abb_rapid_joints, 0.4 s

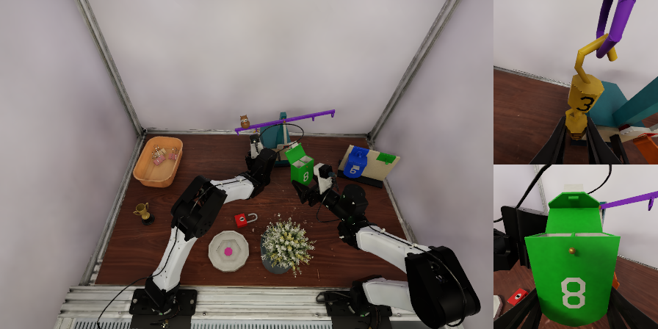R joints 16 73 24 43 -23 -1, 347 -140 199, 78 61 -11, 61 -79 -2, 70. L joints -40 127 86 25 -41 -24, 525 6 147, 97 5 -22, 10 -97 22, 26. Camera -147 63 894, 62 -1 -79, 0 -100 2
T_ROB_R: MoveAbsJ [15.8,72.8,24.3,42.6,-22.8,-1.1], vmax, fine, tool0;
T_ROB_R: g_MoveTo 69.8;
T_ROB_L: MoveAbsJ [-39.8,127.3,85.9,24.9,-41.3,-24.2], vmax, fine, tool0;
T_ROB_L: g_MoveTo 25.8;

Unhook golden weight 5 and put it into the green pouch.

T_ROB_R: g_MoveTo 59.4;
T_ROB_L: MoveAbsJ [-39.9,127.1,85.8,26.1,-41.7,-24.0], vmax, fine, tool0;
T_ROB_L: g_MoveTo 19.0;
